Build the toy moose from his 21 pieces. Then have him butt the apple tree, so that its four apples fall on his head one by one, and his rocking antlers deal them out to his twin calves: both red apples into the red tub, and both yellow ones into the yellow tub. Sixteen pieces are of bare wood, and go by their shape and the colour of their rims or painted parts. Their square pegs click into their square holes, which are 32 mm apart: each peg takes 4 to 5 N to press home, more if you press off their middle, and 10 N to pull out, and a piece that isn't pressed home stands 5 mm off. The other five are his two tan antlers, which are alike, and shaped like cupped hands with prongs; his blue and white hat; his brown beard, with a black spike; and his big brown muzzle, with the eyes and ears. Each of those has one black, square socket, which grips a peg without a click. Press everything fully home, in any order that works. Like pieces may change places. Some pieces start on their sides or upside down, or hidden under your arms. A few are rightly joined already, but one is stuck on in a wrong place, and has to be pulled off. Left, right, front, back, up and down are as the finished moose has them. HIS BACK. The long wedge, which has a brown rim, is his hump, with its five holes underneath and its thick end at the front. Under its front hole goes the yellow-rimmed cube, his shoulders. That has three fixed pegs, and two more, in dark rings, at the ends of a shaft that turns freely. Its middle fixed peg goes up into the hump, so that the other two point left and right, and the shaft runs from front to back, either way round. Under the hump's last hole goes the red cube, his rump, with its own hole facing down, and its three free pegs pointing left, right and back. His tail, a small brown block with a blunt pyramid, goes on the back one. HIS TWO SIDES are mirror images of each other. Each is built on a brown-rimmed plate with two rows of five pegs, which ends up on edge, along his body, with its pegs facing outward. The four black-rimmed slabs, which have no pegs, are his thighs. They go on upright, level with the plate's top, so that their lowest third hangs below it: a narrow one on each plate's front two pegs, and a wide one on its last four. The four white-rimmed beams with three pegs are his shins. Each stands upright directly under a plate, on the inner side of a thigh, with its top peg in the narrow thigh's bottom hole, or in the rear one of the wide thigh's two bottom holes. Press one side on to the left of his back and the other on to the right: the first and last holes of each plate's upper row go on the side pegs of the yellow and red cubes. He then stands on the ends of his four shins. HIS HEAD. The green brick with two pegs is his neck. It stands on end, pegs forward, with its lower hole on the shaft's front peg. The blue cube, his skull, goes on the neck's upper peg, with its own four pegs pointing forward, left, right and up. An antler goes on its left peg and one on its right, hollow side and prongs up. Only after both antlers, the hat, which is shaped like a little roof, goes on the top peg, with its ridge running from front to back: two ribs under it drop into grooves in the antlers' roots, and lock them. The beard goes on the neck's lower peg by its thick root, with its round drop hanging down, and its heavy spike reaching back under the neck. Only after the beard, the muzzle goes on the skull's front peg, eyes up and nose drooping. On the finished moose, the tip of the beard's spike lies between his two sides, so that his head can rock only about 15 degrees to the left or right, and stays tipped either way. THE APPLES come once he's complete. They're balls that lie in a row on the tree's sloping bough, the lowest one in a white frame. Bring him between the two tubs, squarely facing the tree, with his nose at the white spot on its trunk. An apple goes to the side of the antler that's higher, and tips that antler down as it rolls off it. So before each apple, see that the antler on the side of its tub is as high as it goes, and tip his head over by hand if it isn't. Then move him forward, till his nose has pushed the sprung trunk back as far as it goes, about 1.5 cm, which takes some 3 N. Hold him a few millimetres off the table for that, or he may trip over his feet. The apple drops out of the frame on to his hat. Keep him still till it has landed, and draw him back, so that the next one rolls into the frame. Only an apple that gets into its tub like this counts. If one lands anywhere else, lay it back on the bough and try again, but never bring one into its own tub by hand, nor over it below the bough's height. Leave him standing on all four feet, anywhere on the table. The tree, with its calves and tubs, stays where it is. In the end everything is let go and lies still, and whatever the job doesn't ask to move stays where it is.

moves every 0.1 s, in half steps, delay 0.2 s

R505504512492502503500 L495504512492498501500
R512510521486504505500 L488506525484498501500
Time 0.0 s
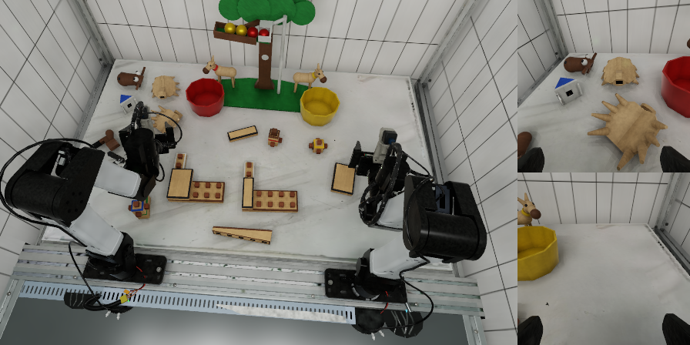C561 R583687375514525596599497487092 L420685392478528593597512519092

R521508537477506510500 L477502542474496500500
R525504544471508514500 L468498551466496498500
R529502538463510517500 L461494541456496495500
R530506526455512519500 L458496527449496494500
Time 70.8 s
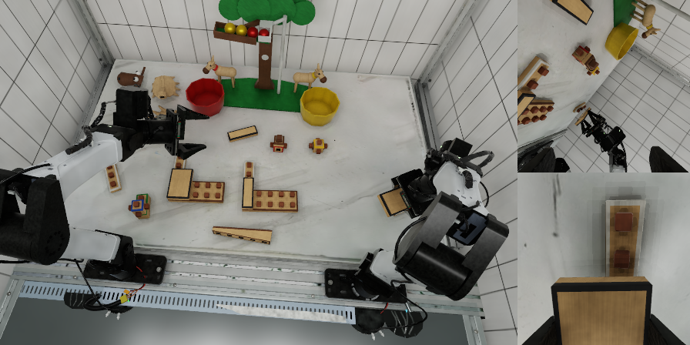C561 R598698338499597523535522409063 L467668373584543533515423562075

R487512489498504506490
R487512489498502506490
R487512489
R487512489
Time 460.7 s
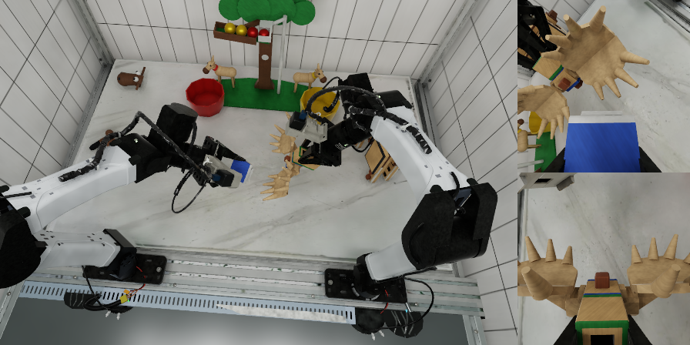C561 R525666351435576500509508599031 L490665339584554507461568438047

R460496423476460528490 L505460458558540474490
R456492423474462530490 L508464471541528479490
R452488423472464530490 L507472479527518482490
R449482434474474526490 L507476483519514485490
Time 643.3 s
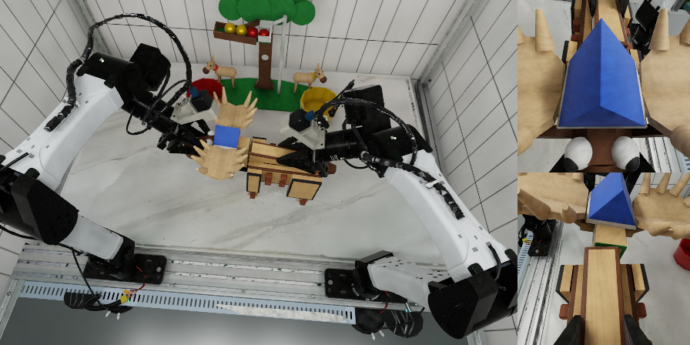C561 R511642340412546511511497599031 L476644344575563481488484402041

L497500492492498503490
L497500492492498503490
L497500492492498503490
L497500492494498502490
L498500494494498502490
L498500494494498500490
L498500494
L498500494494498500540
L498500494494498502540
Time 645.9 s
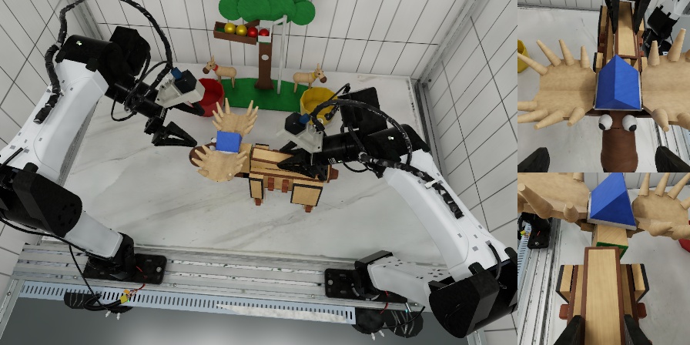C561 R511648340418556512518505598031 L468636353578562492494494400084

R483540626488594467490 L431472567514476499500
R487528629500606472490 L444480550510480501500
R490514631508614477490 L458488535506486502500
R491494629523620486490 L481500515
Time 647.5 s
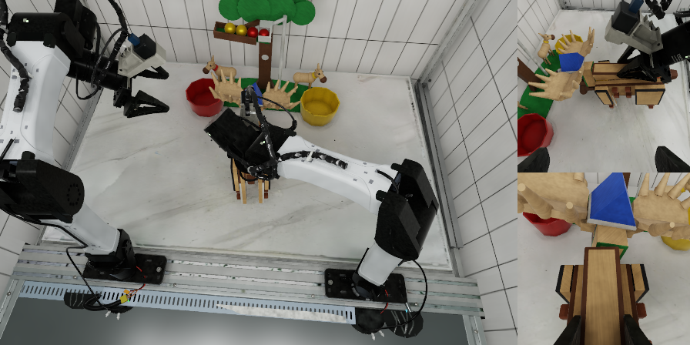C561 R496661367498562578600500503031 L453628368578561515513507401084

R522446532532526500490 L502508498
R522446532532526500490 L502508498
R522448532532526500490 L502508498
R524448532532524498490 L502508498
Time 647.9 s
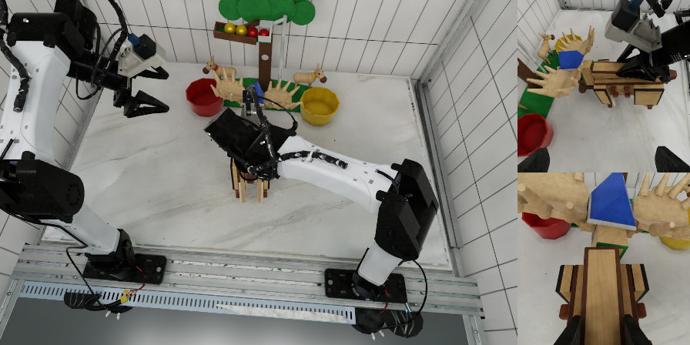C561 R495661367498562579600501502031 L453628368578561515513507401084

R524450530532524498490 L502508500
R524452530532524498490 L502508498
R524450530532524498490 L500506498
R524452530532524498490 L500504498
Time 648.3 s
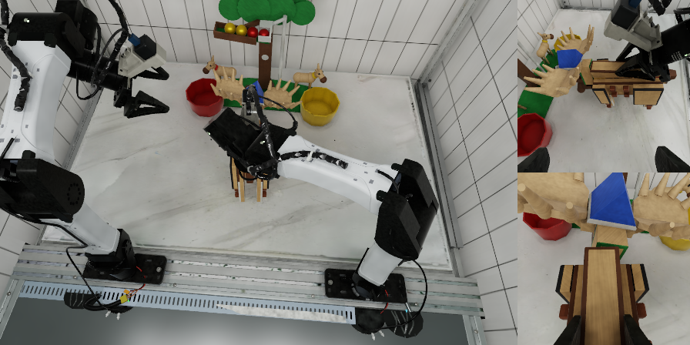C561 R495660367498562579600502502031 L453628368578561514513506401084

R524452530532524498490 L500504498
R524452530532524498490 L502504498
R524452530532524498490 L502504500
R526452530532524498490 L502504500
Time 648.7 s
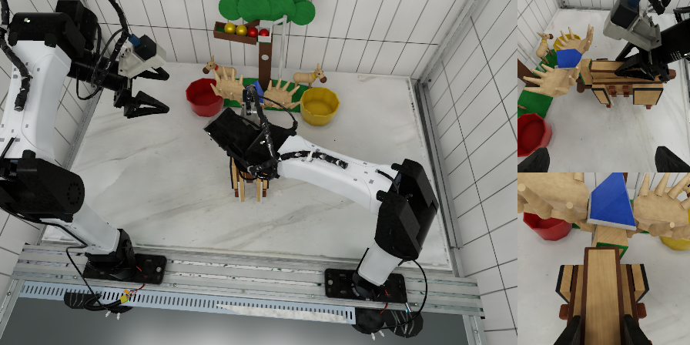C561 R495660367497561579600502502031 L453628368578561514513506401084

R526454528530524496490 L500504500
R526460524526522496490 L500504500
R526466520524520494490 L500504500
R524466520522520494490 L500504500
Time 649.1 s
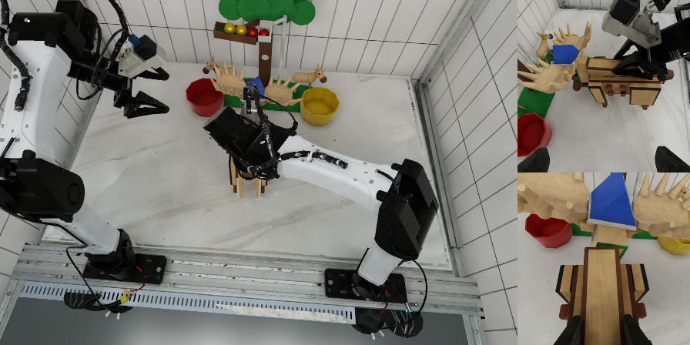C561 R495659368498558581600503500031 L453628368578561514513506401084

R523466518522520494490 L500504500
R525468518522520494490 L502504500
R525466518522518494490 L502504500
R523466518522518494490
R525466518522518494490
R525466518522518494490
R525466518522518494490
R525468518520518495490
R525468518520518493490
R525468518520518493490
R525468518520518493490
R525468518520518493490
R525468518520518493490
R525468516520518495490
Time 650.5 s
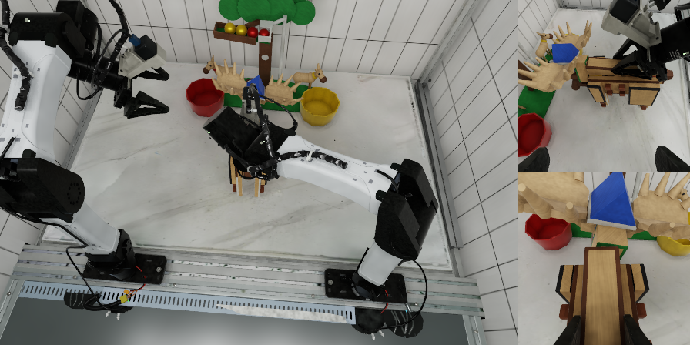C561 R495658369499558582600503499031 L453629368578561513513506401084

R523472514518516495490
R521478511516514495490
R517480509514512495490
R517482509512512495490
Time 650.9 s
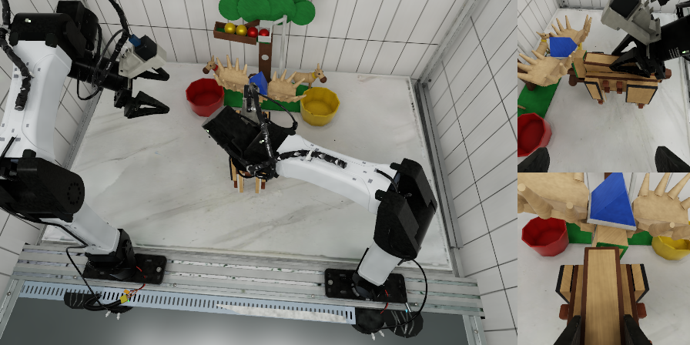C561 R496657370502555584600502496031 L453629368578561513513506401084

R517482509512510497490
R515484507512510497490
R517484507512510495490
R517486507510510495490
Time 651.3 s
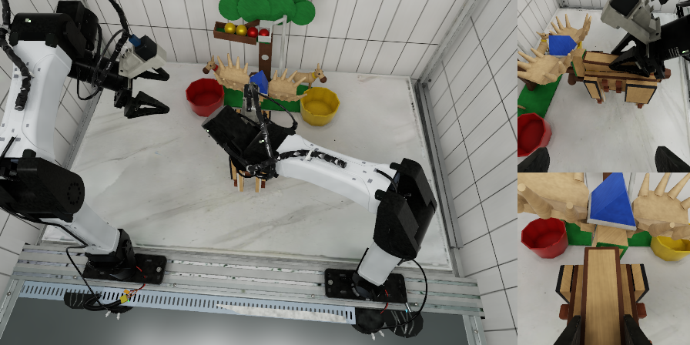C561 R496656370502554584600503496031 L453629368578561513513506401084

R517486507510510495490
R517486507510510495490
R517486507510510495490
R517486507510510495490
R517486507510510495490
R516486505510510495490
R512488505508508495490
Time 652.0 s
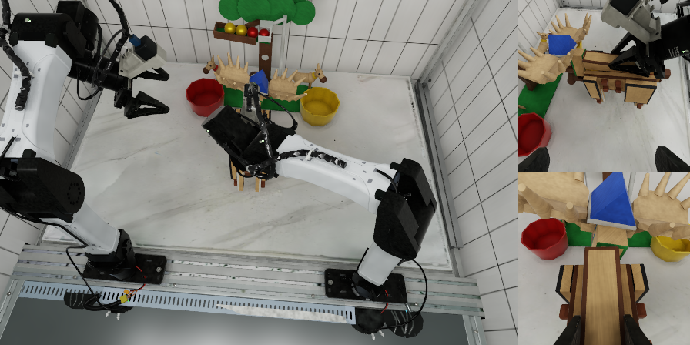C561 R497656371504553585600502494031 L453629368578561513513506401084

R508492503506506498490
R504494502
R504498500
hold
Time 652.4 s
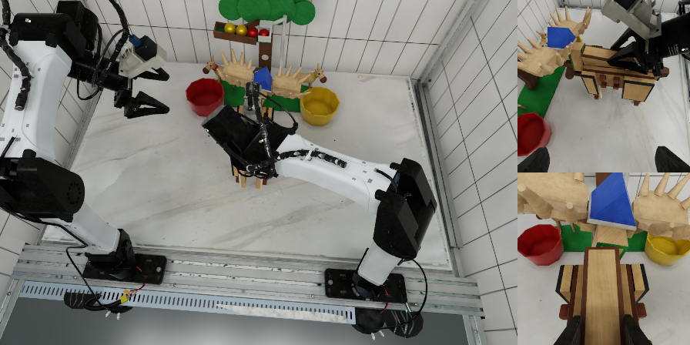C561 R498655371506551586600501492031 L453629368578561514513506401084

hold
hold
hold
hold
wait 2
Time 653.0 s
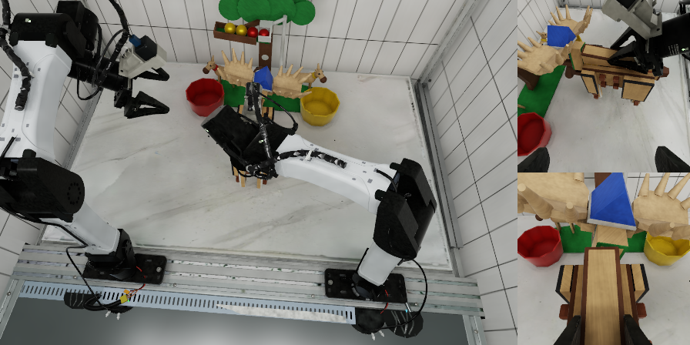C561 R498654371507550586600501492031 L453629368578561514513506401084

hold
hold
hold
hold
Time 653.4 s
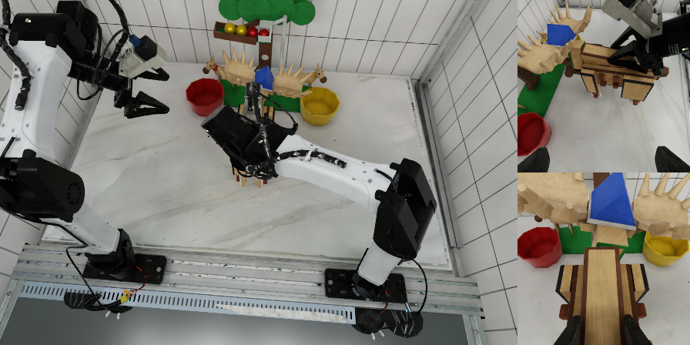C561 R498654371507550586600501491031 L453629368578561514513506401084

R501518518
R503532536
R504548554
R509562564
R509564566496496498490
R502556558496492498490
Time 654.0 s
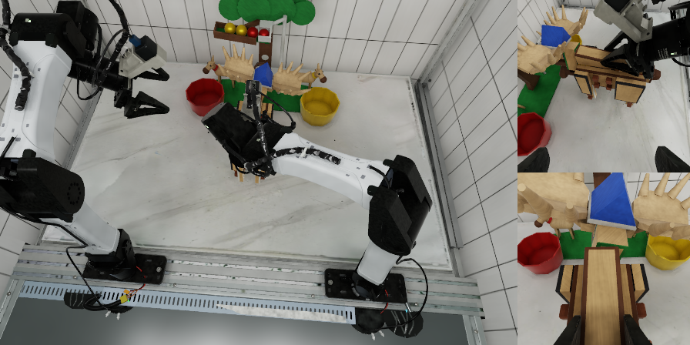C561 R499657378509548587599502488031 L453629368578561514513506401084

R493540539496488502490
R490526533496488504490
R490520531496488504490
R488520531494488504490
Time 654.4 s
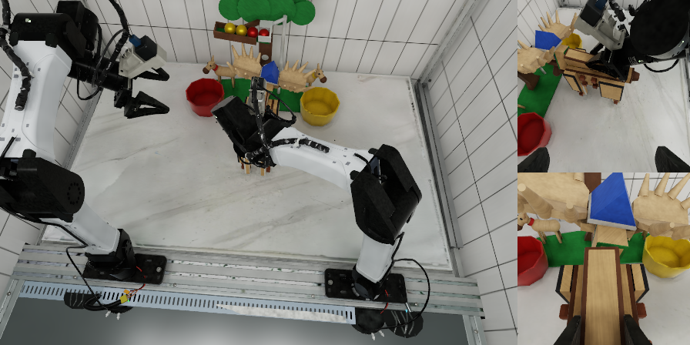C561 R501663386512547587599500487031 L453629368578561514513506401084

R488518529494488504490
R490512527494490504490
R488502525498490506490
R484494525499490508490
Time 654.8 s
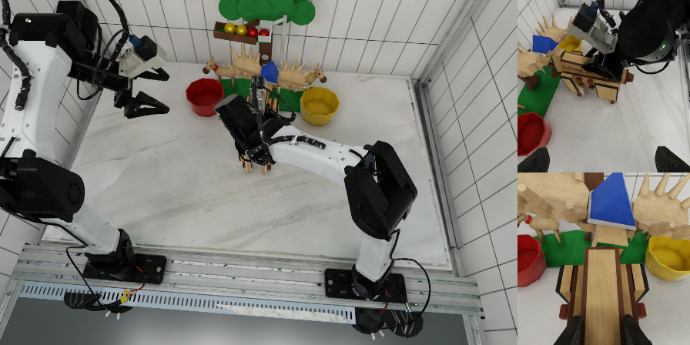C561 R502667389512549586599498487031 L453629368578561514513506401084

R482490527501490510490
R482490529501490510490
R484492523501490510490
R485494517499490508490
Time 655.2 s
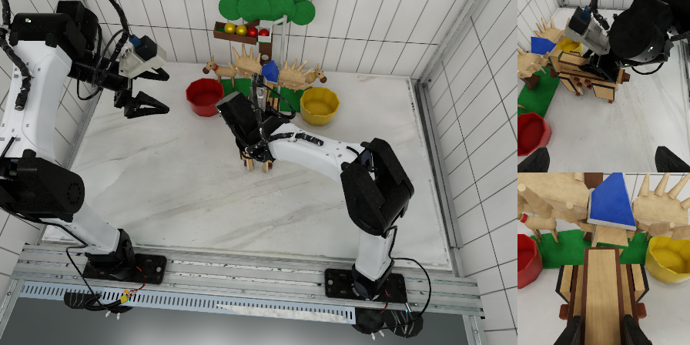C561 R502667391512549586599498487031 L453629368578562514513506401084

R483492513499490508490
R483492511499490508490
R483492511499490508490
R485494509499490508490
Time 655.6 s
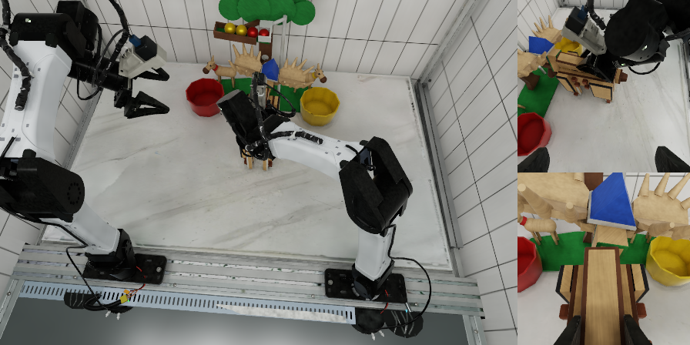C561 R502667392512549587599498487031 L453629368578562514513506401084

R485492509499490508490
R485492509499490508490
R485492509499490508490
R485494509499490508490
R485492509499490508490
R485492509499490508490
R486492507501492508490
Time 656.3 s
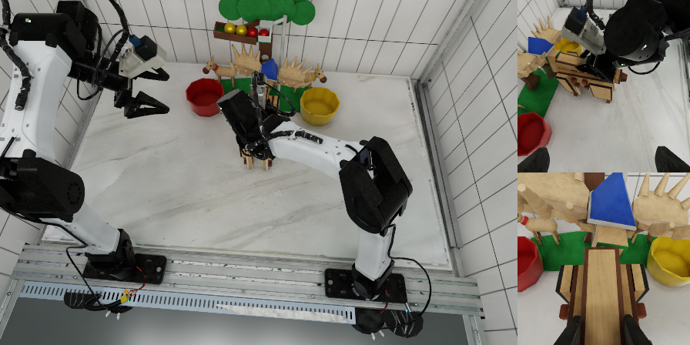C561 R502668392511549586599498488031 L453629368578562514513506401084

R486490507501492508490
R486490507501494508490
R488492507501494508490
R488492507501494508490
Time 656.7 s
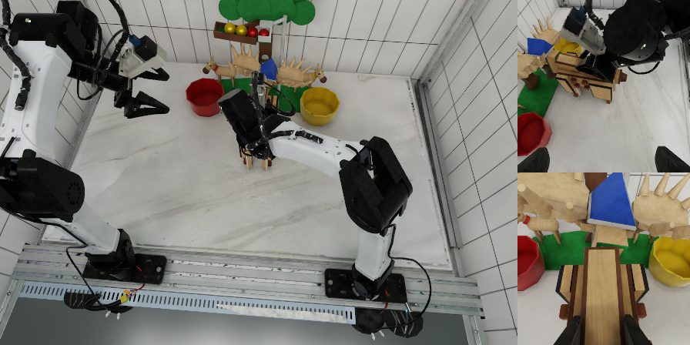C561 R501668392510549586599498489031 L453629368578562514513506401084

R488492507501494508490
R488492507501494508490
R488492507501494508490
R488492507500494506490
R492492505500496504490
R494492502
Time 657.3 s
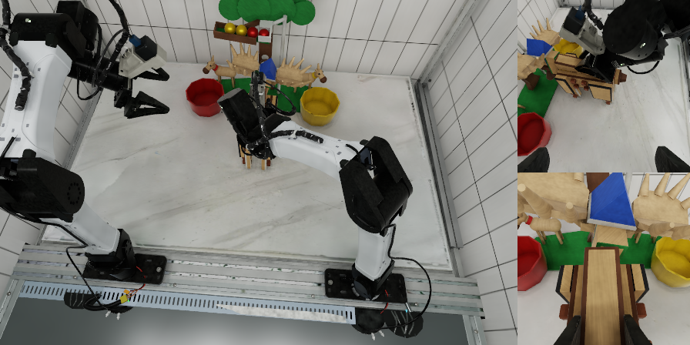C561 R501667393508550586600500490031 L453629368578562514513506401084

R496494502
R496496500
R498496500
hold
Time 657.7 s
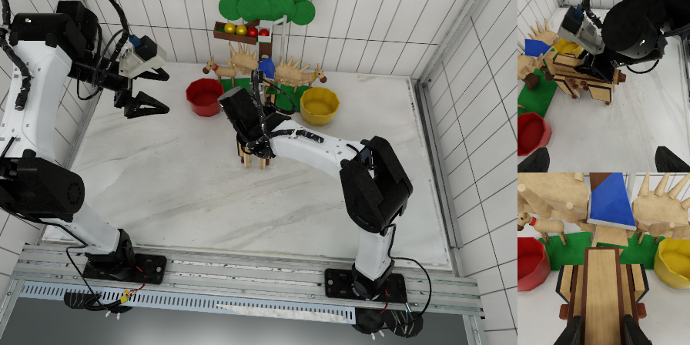C561 R500667393507550587600501491031 L453629368578562514513506401084

hold
R498496500
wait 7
R503502516
R504502532
R507500538
R507504536502502500490
R504506526
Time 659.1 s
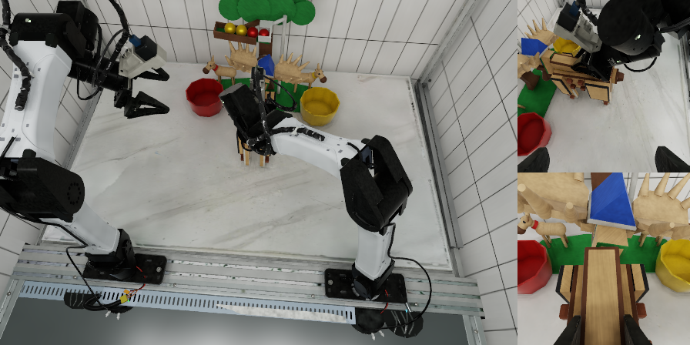C561 R501665397507549587600502491031 L453629368578562514513506401084

R500506522502500502490
R502502526504502502490
R504500530504502504490
R504498532506504504490
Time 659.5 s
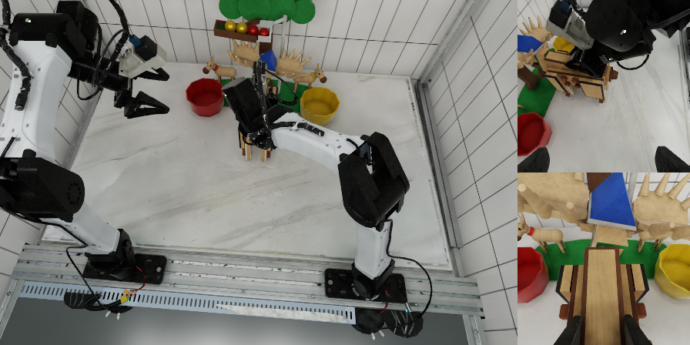C561 R501665399508549587600501491031 L453629368578562514513506401084

R506494534506504506490
R506494528506504506490
R506494522506504504490
R503492518506504504490
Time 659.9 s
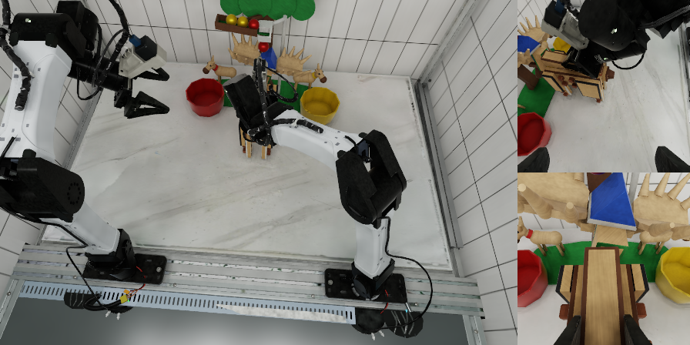C561 R502666402508549587600501491031 L453629368578562514513506401084

R503492516508504503490
R503492516508504505490
R503492516508504505490
R503492516508504505490
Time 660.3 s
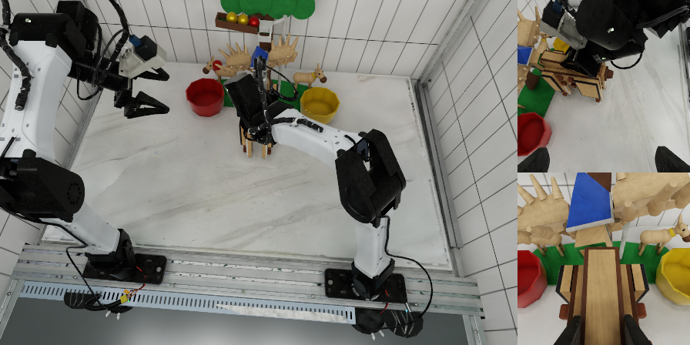C561 R502666402507549587600501491031 L453629368578562514513506401084

R503492516508504505490
R503492516508504505490
R503492516508504505490
R503492516506504506490
